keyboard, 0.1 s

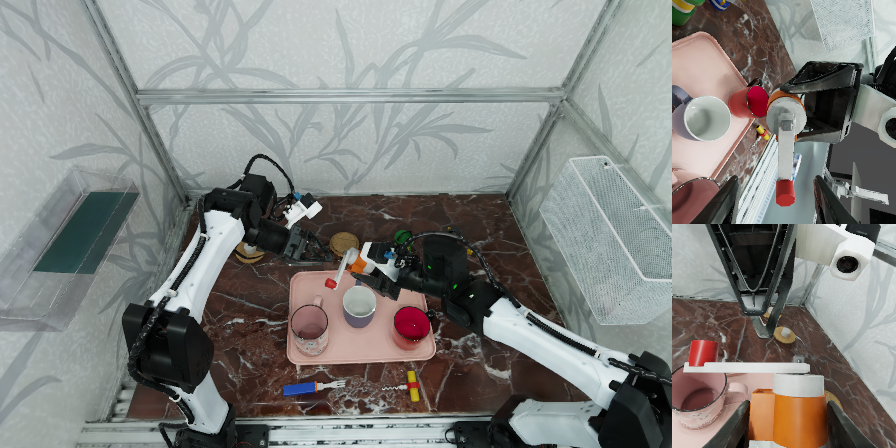R 54 620 407, -84 30 46, 37 -32 87, 50. L -31 599 406, 87 48 -12, 39 -81 -44, 53. Camera 889, 0 77 64, 100 0 0

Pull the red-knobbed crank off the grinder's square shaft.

R> x41
